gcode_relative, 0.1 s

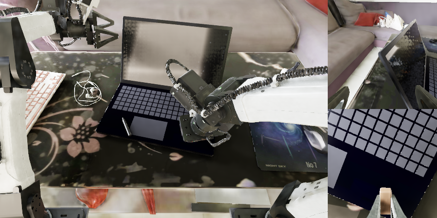R 231 -100 51, 35 7 -94, 19 -98 0, 15. L 572 166 176, 29 -94 -18, -95 -30 3, 94. Camera -82 -13 549, 62 0 -78, 0 -100 0

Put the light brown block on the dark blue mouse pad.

T1 G91 G1 X0.3 Y0.1 Z7.5 A0.0 B0.0 C0.0 S0.0
